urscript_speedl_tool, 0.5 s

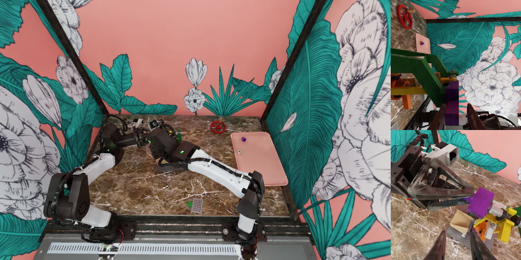R -156 615 425, -45 58 68, 84 0 55, 30. L -183 636 489, 95 0 32, 0 -100 -1, 27. Camera 910, 1 78 63, 100 -2 0

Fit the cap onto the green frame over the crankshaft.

speedl(in_tool([0.000, 0.000, 0.000, 0.00, 0.00, 0.00]), a=5) # right
rq_move(171) # right
speedl(in_tool([0.005, 0.000, 0.000, 0.00, 0.00, 0.00]), a=5) # left
rq_move(255) # left
